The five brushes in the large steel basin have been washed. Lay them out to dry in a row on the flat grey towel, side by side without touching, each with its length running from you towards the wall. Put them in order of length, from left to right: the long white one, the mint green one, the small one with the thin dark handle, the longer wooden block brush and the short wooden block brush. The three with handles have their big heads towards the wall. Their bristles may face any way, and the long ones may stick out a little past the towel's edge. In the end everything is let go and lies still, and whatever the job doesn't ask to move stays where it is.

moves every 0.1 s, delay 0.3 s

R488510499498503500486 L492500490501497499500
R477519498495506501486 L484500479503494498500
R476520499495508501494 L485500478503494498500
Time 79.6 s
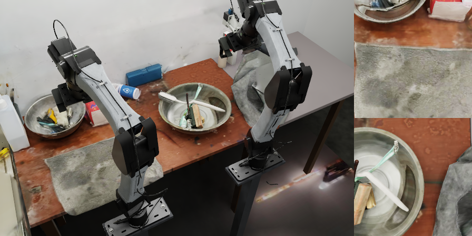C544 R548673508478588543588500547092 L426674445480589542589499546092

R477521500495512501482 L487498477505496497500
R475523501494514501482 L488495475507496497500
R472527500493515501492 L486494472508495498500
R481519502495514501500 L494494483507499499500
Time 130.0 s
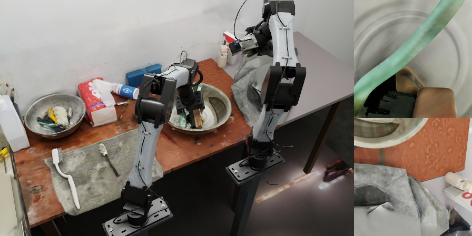C544 R562675510474588541463452580021 L517739497526595515596473505062

L500500501500499500492
L500499501500499500492
L500499501500499500492
L500499501500499500492
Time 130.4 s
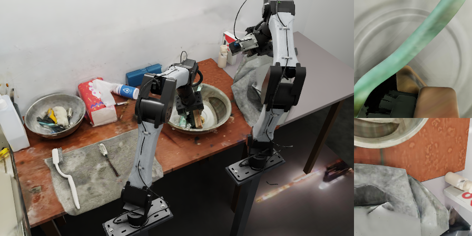C544 R562675510474588541463452580021 L517740497526596515596473505054

L500499501500500500492
L500499501500500500492
L500499501500500500492
L500499501500500500492
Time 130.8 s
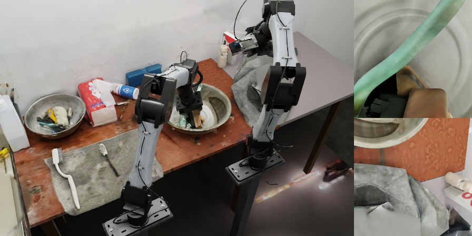C544 R562675510474588541463452580021 L517740497526596515596473505042

L500499501500500500495
L500499501501500500495
L500493503501500499506
L501486505502500499500
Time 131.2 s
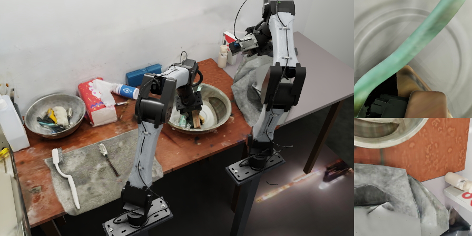C544 R562675510474588541463452580021 L517740497526596515596473505038

L503476507503500499500
L504467510505500498500
L501460508505500498500
L498455504504500498500
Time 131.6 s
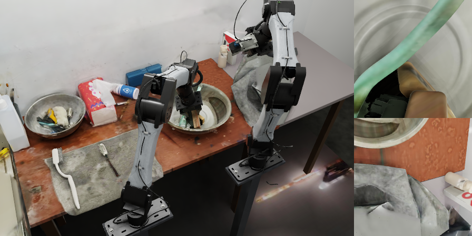C544 R562675510474588541463452580021 L517739496525596514596474505038

L491448497503500499500
L486442492503500499500
L488450496505500498500
L494457504509501497500
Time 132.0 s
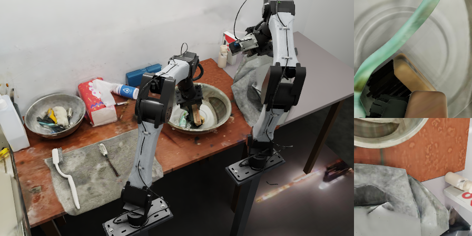C544 R562675510474588541463452580021 L517731496525596511597475506038

L499467505509501497500
L500474503507502497500
L500475502506501497500
L500475502506501497500
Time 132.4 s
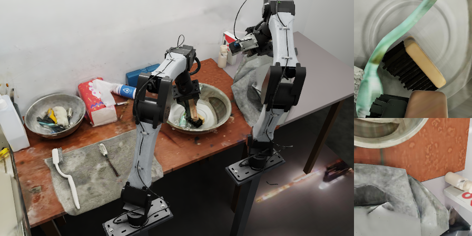C544 R562675510474588541463452580021 L514724494524597510597476507038

L500477502506501498500
L500483502505501498500
L500492502
hold
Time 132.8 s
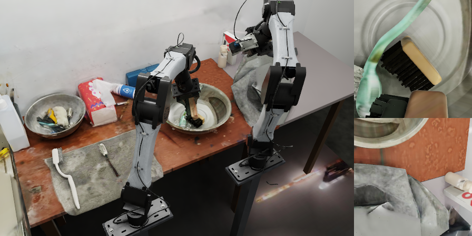C544 R562675510474588541463452580021 L514721494525596512596474506038

L500503501
L500503501
L500503501
L500503500
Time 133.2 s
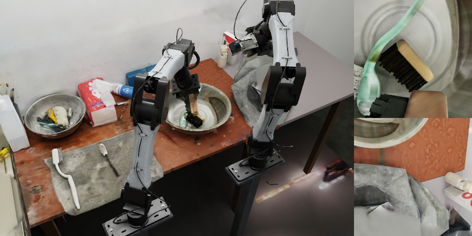C544 R562675510474588541463452580021 L514717495527595515596472504038

L500503501
L500503500
L500503500
L500503500
L500503500
L487506493497497502500
L474509485495495503500
L470510482495495503500
L466506479496495504500
L466502477497495504500
L462503474496494505500
L471503481497496505500
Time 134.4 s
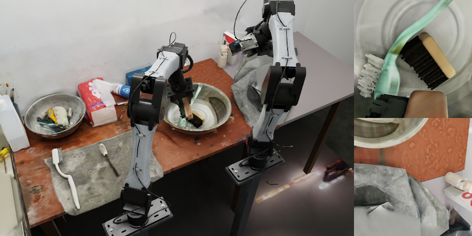C544 R562675510474588541463452580021 L507721492524596512596474510038

L470506480497496505500
L467508476496496506500
L460509473495494507500
L469505481497496506500
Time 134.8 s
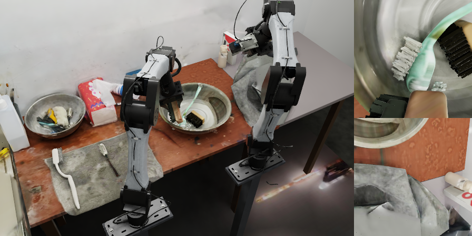C544 R562675510474588541463452580021 L497721486522597510596476517038

L469505480496496506500
L466507476495496507500
L459509471494494508500
L469507476495496507500
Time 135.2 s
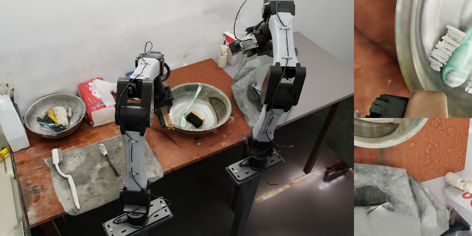C544 R562675510474588541463452580021 L486723481518598507595480524038

L470507475495496507500
L467508473495496507500
L460510469494494507500
L469507476495496506500
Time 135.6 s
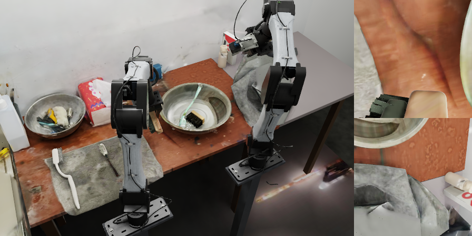C544 R562675510474588541463452580021 L476725476514599505594485530038

L470508476495497507500
L468509474495497507500
L461511470494495508500
L470508477495497507500
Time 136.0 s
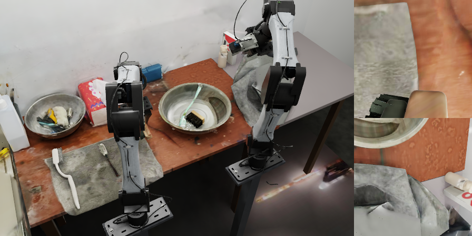C544 R562675510474588541463452580021 L466728470510599502592490537038

L473514478495497507500
L473520477496497506500
L471523474495497506500
L477518477495498506500
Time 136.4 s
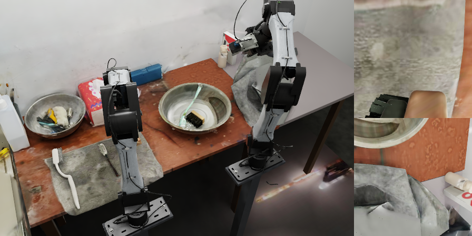C544 R562675510474588541463452580021 L455730465506600499590495542038

L487518483496500505500
L494519487496501504500
L497520487496501503500
L498520487495500502500
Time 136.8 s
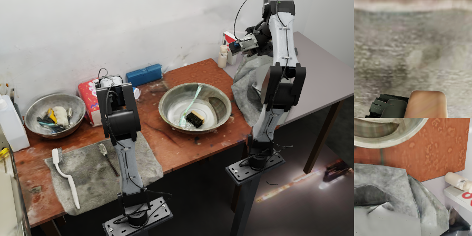C544 R562675510474588541463452580021 L448737461503600498589498546038

L499519487494500502500
L499519487494500502500
L499520486494500502500
L499522485493500501500
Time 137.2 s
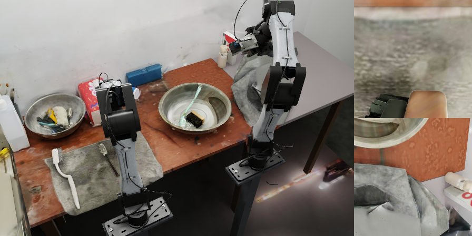C544 R562675510474588541463452580021 L448740461502600500589498546038

L499522485492500501500
L499520485492500501500
L499517485493500501500
L499514486493500501500
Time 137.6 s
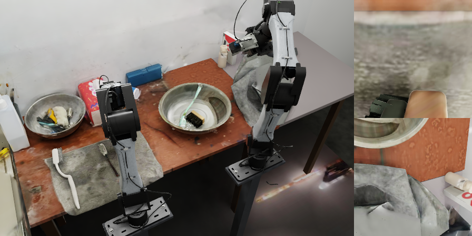C544 R562675510474588541463452580021 L447742461501600501589498546038

L499513486493500501500
L500513486493500501500
L500513486494500501500
L500510488495500501500
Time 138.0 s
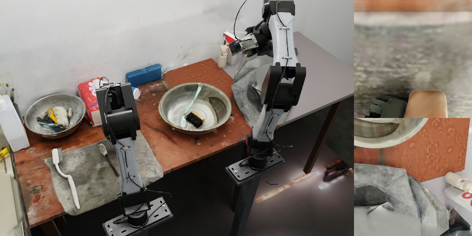C544 R562675510474588541463452580021 L447743461502600500589499546038

L499506493497500501500
L499502498
hold
hold
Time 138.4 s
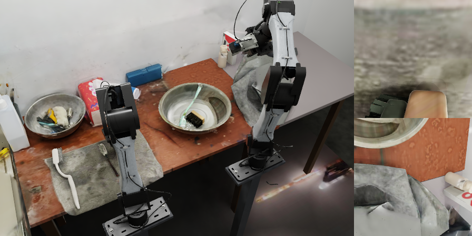C544 R562675510474588541463452580021 L447746458501600495589501545038

hold
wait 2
L500500500500500500517
L500500500500500500517
L500500500500500500509
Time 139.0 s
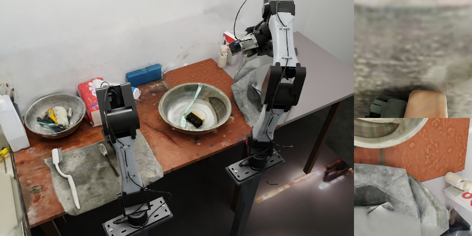C544 R562675510474588541463452580021 L447746458501600495589502545038

hold
hold
hold
L499491503501500501500
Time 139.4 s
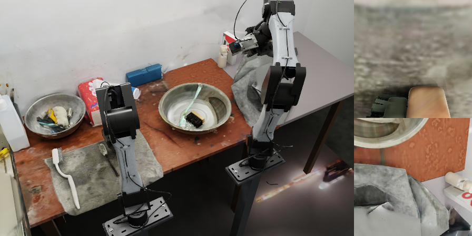C544 R562675510474588541463452580021 L447746458500600495589502545054

L499483506502500501500
L498469510503500501500
L497456515506500502500
L501449524509503502500
L506446526510506502500
L517453532511512500500
L528462535511518499500
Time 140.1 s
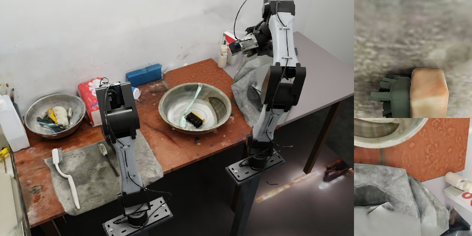C544 R562675510474588541463452580021 L447740457501600491589503545054

L528471530509517498500
L530475528508518497500
L533478529507519496500
L532482527506517496500
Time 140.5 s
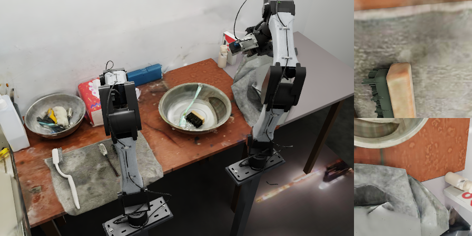C544 R562675510474588541463452580021 L453730466499600498594501533054

L534482527505518495500
L536481528505520495500
L533482527506518495500
L535482527506519495495
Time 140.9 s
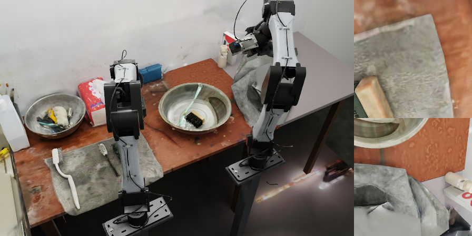C544 R562675510474588541463452580021 L461725472501600501599499516054

L537481527506520495495
L535482525506519495495
L537481525506520495493
L537480526506520496494
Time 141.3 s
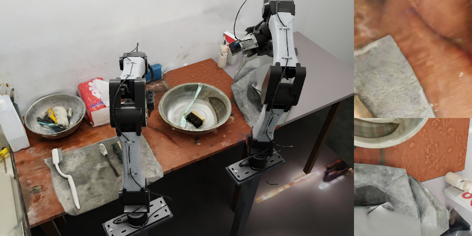C544 R562675510474588541463452580021 L469722479503600504600497500051

L535482524506518496500
L537482524506519496500
L538481525506521496500
L535483523506519496500
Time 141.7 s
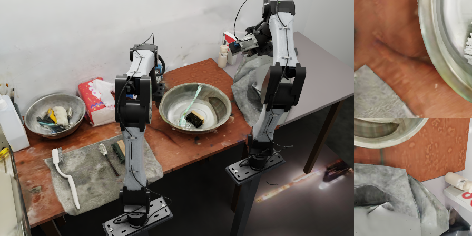C544 R562675510474588541463452580021 L480718488507599508598495479043

L537483523506520496495
L538482523506521496495
L536483522507519496495
L538488522507520496494
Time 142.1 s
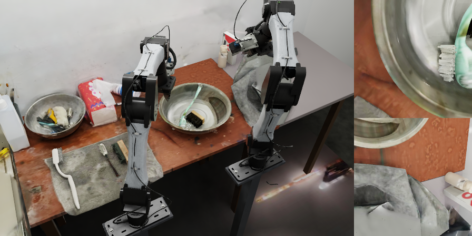C544 R562675510474588541463452580021 L488715495509599510592496462041

L537492521507520496495
L535495520507518496500
L528503511504514497500
L521506506503510497500
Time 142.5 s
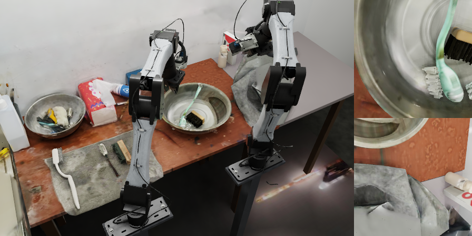C544 R562675510474588541463452580021 L497712502511598513585497447034

L516507505503508496500
L514510500500506497500
L513508497499505497500
L513505498500505497500
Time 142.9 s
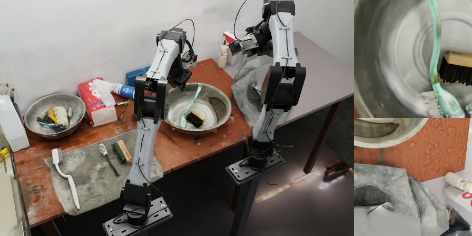C544 R562675510474588541463452580021 L502715507514598517578500437033

L514505498500505497500
L514504498500505497500
L514504498501504497500
L513503497500504497500
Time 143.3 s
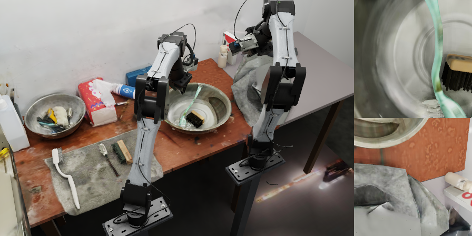C544 R562675510474588541463452580021 L503719507514598516576500435033

L511499495500503497500
L511494497501503496500
L511493497501503496500
L511491497501503496500
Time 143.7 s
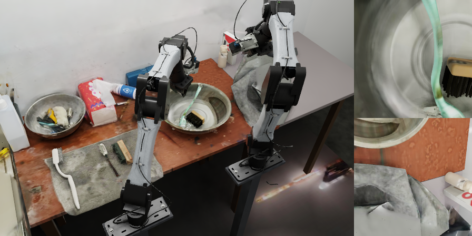C544 R562675510474588541463452580021 L504722508514598516575500434033

L511490498501503496500
L509491498501502497500
L507491499502502498500
L503491500
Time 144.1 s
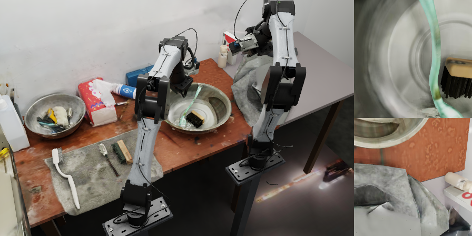C544 R562675510474588541463452580021 L505723507515598515574499433033

L501491501
L500492501
L500492501
L499492501
